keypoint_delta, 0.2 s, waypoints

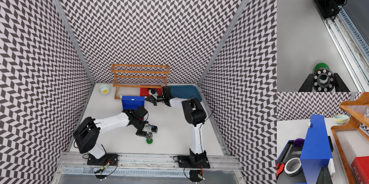R 57 787 575, -96 25 12, 13 1 99, 0. L 66 784 270, 61 73 -31, -41 -5 -91, 36. Camera 908, -1 77 64, 100 1 0

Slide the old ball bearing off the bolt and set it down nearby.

R500500500500500500500500500 L515473517515498519504494498
